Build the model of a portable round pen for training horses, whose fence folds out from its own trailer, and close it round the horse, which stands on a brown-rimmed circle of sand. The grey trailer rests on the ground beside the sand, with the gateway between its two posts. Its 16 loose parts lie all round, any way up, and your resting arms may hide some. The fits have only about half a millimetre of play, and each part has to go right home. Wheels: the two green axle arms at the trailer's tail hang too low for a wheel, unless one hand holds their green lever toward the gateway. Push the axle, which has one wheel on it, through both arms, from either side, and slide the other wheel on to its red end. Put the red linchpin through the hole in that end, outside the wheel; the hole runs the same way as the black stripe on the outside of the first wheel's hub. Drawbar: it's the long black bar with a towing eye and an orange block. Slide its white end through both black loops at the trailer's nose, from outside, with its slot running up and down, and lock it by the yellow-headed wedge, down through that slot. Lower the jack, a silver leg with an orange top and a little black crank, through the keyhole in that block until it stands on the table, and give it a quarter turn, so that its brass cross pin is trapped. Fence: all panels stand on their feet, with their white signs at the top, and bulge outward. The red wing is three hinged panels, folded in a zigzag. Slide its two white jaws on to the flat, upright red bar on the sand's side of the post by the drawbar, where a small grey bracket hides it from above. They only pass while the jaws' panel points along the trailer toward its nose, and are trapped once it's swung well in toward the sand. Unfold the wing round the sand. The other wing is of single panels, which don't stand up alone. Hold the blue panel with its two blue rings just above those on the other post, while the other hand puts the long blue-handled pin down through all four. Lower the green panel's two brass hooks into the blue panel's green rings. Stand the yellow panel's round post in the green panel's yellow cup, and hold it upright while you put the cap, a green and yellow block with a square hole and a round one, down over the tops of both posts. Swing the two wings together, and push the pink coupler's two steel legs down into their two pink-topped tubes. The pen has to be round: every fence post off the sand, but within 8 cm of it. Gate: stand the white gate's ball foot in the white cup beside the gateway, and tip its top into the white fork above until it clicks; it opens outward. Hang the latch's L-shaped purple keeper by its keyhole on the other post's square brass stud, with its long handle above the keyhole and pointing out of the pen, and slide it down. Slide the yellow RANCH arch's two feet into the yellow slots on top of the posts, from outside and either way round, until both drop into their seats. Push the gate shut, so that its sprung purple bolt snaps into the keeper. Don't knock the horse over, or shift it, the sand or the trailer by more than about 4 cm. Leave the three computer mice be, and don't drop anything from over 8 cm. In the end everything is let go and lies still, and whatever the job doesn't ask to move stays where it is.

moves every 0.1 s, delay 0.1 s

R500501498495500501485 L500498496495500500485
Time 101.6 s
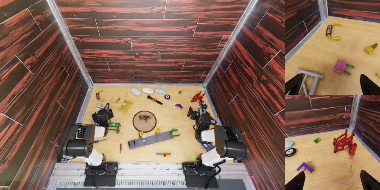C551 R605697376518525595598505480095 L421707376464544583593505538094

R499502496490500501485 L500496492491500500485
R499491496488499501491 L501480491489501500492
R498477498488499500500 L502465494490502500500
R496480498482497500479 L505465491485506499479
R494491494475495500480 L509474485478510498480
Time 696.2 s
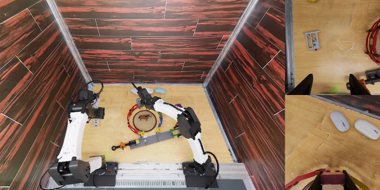C551 R497699395471572563591500542035 L431670347500592538600500500059

R499489501503500502490
R499488501502500502490
R499488501
R499489500
R499490500
R500491499
R500492499501500500490
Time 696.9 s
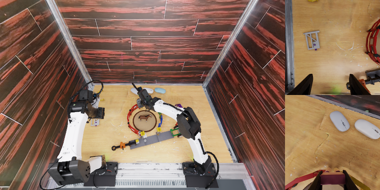C551 R497700395471571564591500542035 L431670347500592538600500500059

R501492498
R501492498500500500490
R501493497
R501495497
R501497498
R501500498
R501503498
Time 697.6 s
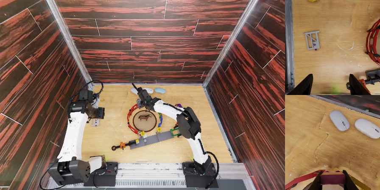C551 R497700395471571564591500542035 L431670347500592538600500500059

R501502498
R501502498
R500503498
R500504498
R500504498
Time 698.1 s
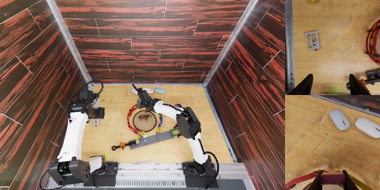C551 R497702395471571564591500542035 L431670347500592538600500500059

R500504498
R500505498
R500504498
R500504498
R500503498
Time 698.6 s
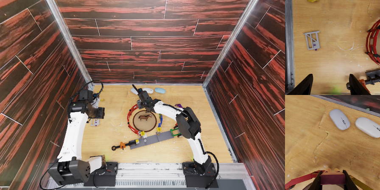C551 R497703395470571564591500542035 L431670347500592538600500500059

R500503498
R500503498
R500503498
R500503498
R500503498
R500503498
R501503499
R500503499
R500503498
R501502499
R500502499
R500502499
R500502499
R500502499
R500502499
R501502499
R500502499
R501502499
R500502499
R500502499
R501502499
R500502499
R500502499
R500502499
R500501500
R500499500
R500499500500500500518
R500499500500500500518
R500499501500500500514
R498494504
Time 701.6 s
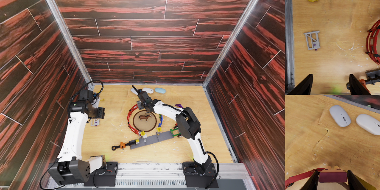C551 R498704394472573563591499542052 L431670347500592538600500500059

R498492506503501502500
R498492506503501502500
R498492506503501502500
R498492505503501502500
R498492505503501502500
R498493505502501502500
R498493505502501502500
R499494504
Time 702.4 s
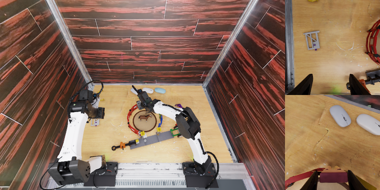C551 R497704394471572563591499542052 L431670347500592538600500500059

R500497502
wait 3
R505495494499500499500
R508491488
R513479485498498498500
R518466482497496497500
R525455492497491500491
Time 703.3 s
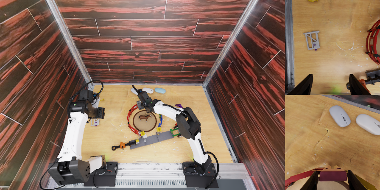C551 R498703393472573563591499542052 L431670347500592538600500500059

R531452501496485502491
R547463514496482504494
R558474520496480505500
R564480515498478506500
R563482508499476507500
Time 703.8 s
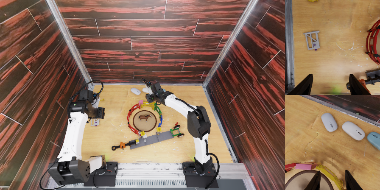C551 R517691401464573558587504550043 L431670347500592538600500500059

R561482501502476509500
R558479499506476510500
R557487497510477511500
R554493498514478512500
R552506493517479512500
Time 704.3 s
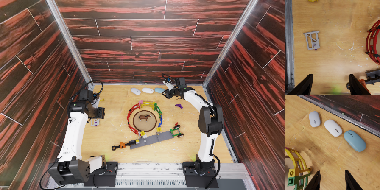C551 R548691409449568552577510562043 L431670347500592538600500500059

R550513490519480512500
R549517482522480512500
R550517478524481512500
R549521469525483511500
R549524463525485510500
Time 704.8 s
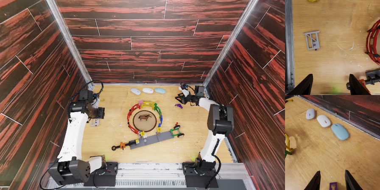C551 R576701406436551557569506572043 L431670347500592538600500500059

R540529459521488509500
R532530461519490508500
R515531468511492507500
R503532474504494506500
R494519483502494505500
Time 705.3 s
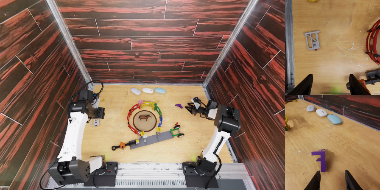C551 R596716394431536563567499574043 L431670347500592538600500500059

R490507487501495505500
R491499489501495504500
R491498489501495504500
R490499488499495505500
R490499488499495505500
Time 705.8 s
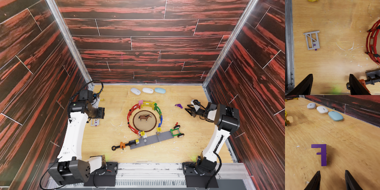C551 R596720393430535562566497575043 L431670347500592538600500500059

R492500489499496505500
R494500492499498503500
R496500495
R498499498
R501498501
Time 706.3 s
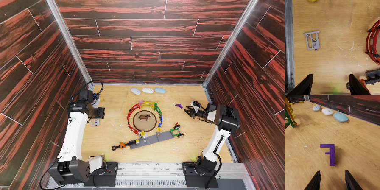C551 R594720390427533560563500577043 L431670347500592538600500500059

R501498501
R501498501
R501498501
R501498501
R501498501
R501498501
hold
R501498501
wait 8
R498501502
R495501504
R494502505
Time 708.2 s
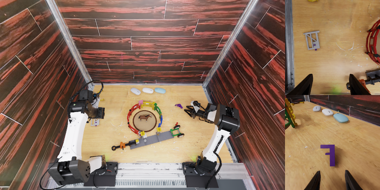C551 R593719390427532560563500577043 L431670347500592538600500500059

R493502506
R493503507
R494504507
R495505507
R495506507
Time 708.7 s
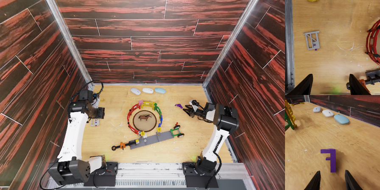C551 R591719391426532559563500578043 L431670347500592538600500500059

R495508507
R494509507
R494510507
R494512507
R495513507
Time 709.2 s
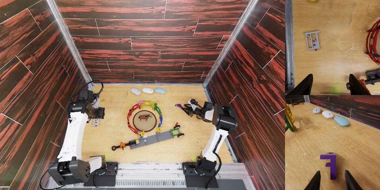C551 R589718393426532560563499578043 L431670347500592538600500500059

R495515507
R494516507
R493516508499500500500
R495514507
R498512506
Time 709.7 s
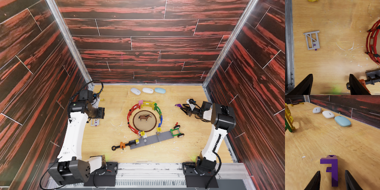C551 R586719394426532559563500578043 L431670347500592538600500500059

R500511504
R501511504
R501511504
R501511504
R500510503
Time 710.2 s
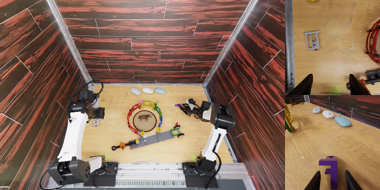C551 R586720395426532559563500578043 L431670347500592538600500500059

R500507501
R499502501
hold
hold
R500500500500500500469
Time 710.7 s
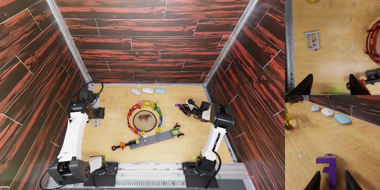C551 R586722396427532560563500578043 L431670347500592538600500500059

R500501499500500500469
R500501499499500500472
R500501499499500500487
R500501499499500500490
R500501499499500500490
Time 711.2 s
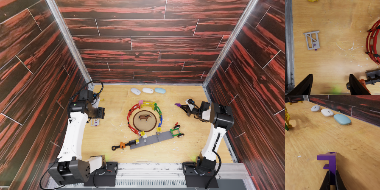C551 R586722396427532560563499578011 L431670347500592538600500500059

R500501499499500500490
hold
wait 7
R500501499500500500514
R500501499500500500514
R500501499500500500512
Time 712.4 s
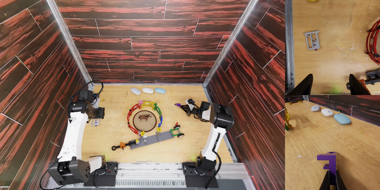C551 R586722396427533559563500578017 L431670347500592538600500500059

hold
hold
hold
hold
hold
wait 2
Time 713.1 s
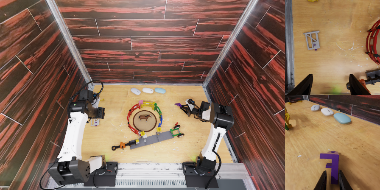C551 R586722396427533559563500578023 L431670347500592538600500500059

hold
hold
hold
R500501501498503499500
R499502503497506498500
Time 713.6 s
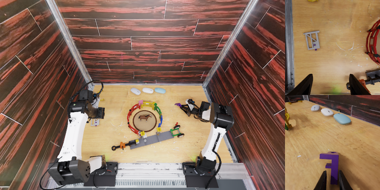C551 R586722396427533560563499578023 L431670347500592538600500500059

R499502504497507498500
R499499506497508497500
R501496507499506498500
R503493507500505498500
R502493505500503499500
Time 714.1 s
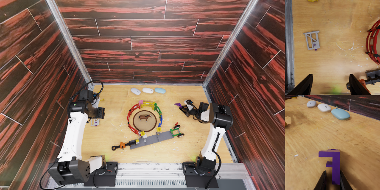C551 R585725396431537562567501574023 L431670347500592538600500500059

R502493504
R501493504
R501493504
R501493504
R501493503
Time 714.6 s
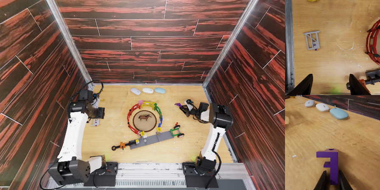C551 R586725396432537563568501573023 L431670347500592538600500500059

R500493502
R500495501
R499497500
hold
hold
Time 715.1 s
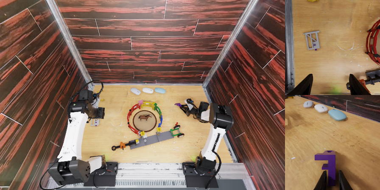C551 R586724397433538564569500572023 L431670347500592538600500500059

R500499500500500500493
R500499500500500500493
R500499500501500500495
hold
hold
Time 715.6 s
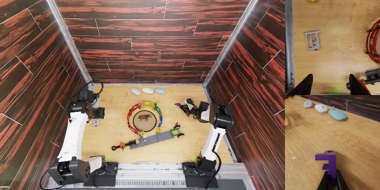C551 R586724397433538564569501572017 L431670347500592538600500500059

hold
R500499500501500500495
R500500500500500500495
hold
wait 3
R500500500500500500488
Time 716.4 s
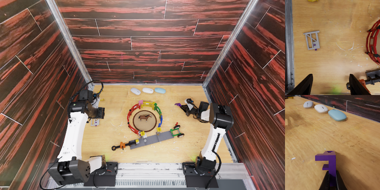C551 R586723397433537564569500572012 L431670347500592538600500500059

R500500500500500500488
R500500500500500500491
R500500500500500500491
R500500500500500500491
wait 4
R499493497497500501491
R498487495494500502491
R498467493493500502491
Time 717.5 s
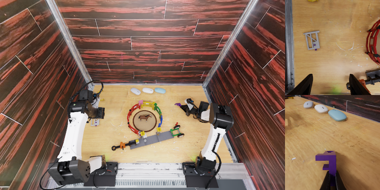C551 R586722397433538564569501572010 L431670347500592538600500500059

R498452493492500502491
R498438494492500502491
R499431497492501502491
R493437497489503502491
R486447495485505502491
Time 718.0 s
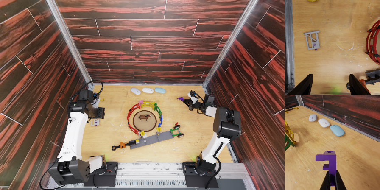C551 R585698396433538564569502572010 L431670347500592538600500500059

R467472489476507502491
R452490485469509502491
R442505476465510500491
R440510470463512498491
R445509462465514494491
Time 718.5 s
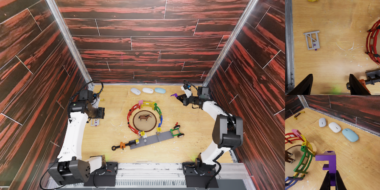C551 R566685391434552554571521567010 L431670347500592538600500500059

R450506458468515492491
R457503450471517489491
R463502446473518486491
R472499440476519483491
R479497437479520481491
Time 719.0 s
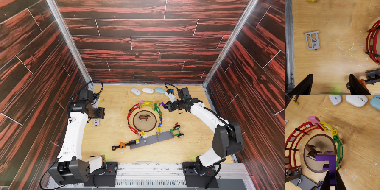C551 R540686370445575535579535550010 L431670347500592538600500500059

R491495433484521478491
R500492431488522476491
R512487432494522475491
R521482434500523475491
R527477440507521478491
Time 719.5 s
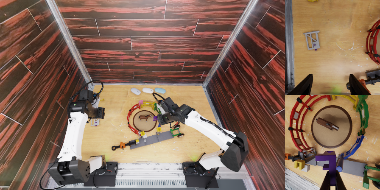C551 R529682340468591527591522534010 L431670347500592538600500500059

R529472446513518482491
R523484462515514489491
R515496476515510495491
R507523494511508498491
R500545503508505499491
